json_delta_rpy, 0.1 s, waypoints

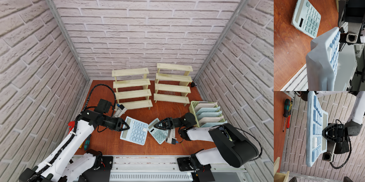R 174 -63 186, -17 98 4, -26 -8 96, 50. L 156 113 203, -5 -81 -58, -30 -54 79, 16. Camera -48 60 799, 63 0 -78, 0 -100 1

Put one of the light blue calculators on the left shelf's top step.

{"right": {"position": {"x": 0.5, "y": 1.2, "z": -0.6}, "rotation": {"roll": -0.4, "pitch": 0.7, "yaw": 0.5}, "grip": 0.54}, "left": {"position": {"x": -1.6, "y": -0.8, "z": 0.1}, "rotation": {"roll": -0.5, "pitch": 0.0, "yaw": -0.3}, "grip": 0.00}}
